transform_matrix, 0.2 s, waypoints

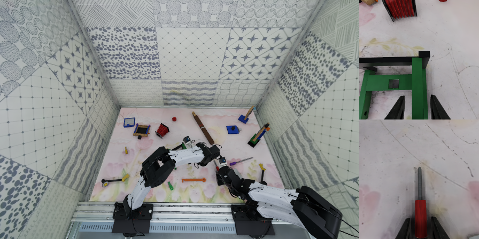R 208 -175 15, 65 16 -75, 24 -97 0, 26. L 308 20 79, 60 38 -71, 53 -85 -1, 34. Camera -95 65 906, 62 1 -78, 1 -100 0
right matrix: 0.725 0.242 0.645 0.208 0.183 -0.970 0.158 -0.175 0.665 0.003 -0.747 0.015; gripper: 0.026
left matrix: 0.604 0.528 0.597 0.308 0.371 -0.849 0.376 0.020 0.705 -0.005 -0.709 0.079; gripper: 0.034

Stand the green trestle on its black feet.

right matrix: 0.725 0.245 0.644 0.208 0.184 -0.970 0.161 -0.175 0.664 0.002 -0.748 0.015
left matrix: 0.593 0.532 0.605 0.315 0.377 -0.847 0.376 0.023 0.712 0.005 -0.702 0.084
